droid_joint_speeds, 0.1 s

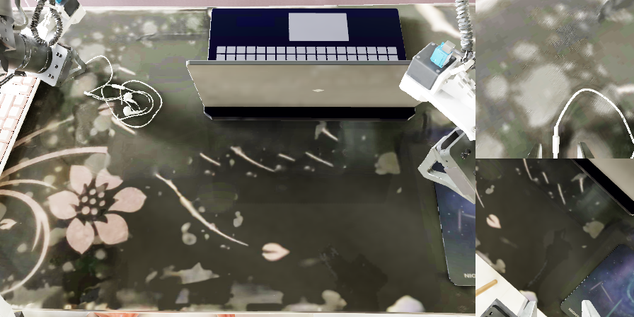R joints 4 65 74 -79 -14 -35, 218 -220 233, 30 27 -91, 67 -74 0, 33. L joints 10 127 91 -27 23 37, 521 311 29, 48 -31 -82, -53 -85 0, 27. Camera -13 -15 691, 45 3 -89, 1 -100 -3

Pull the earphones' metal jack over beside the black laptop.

[0.02, -0.03, -0.09, 0.07, 0.02, 0.02, 0.65, 0.00, 0.04, 0.01, 0.01, -0.02, 0.01, 0.71]
